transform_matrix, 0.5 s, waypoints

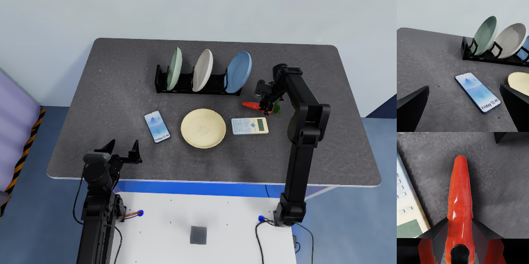R 484 -272 30, 8 24 -97, 96 -29 0, 28. L 231 282 141, 97 -16 -20, -11 -97 21, 92. Camera -99 11 882, 46 0 -89, 3 -100 1
right matrix: 0.284 0.956 0.077 0.484 0.924 -0.294 0.244 -0.272 0.256 0.001 -0.967 0.030; gripper: 0.028
left matrix: 0.229 -0.113 0.967 0.231 0.184 -0.970 -0.157 0.282 0.956 0.214 -0.201 0.141; gripper: 0.092

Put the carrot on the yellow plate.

right matrix: 0.288 0.954 0.085 0.454 0.922 -0.301 0.245 -0.213 0.259 0.008 -0.966 0.078; gripper: 0.011
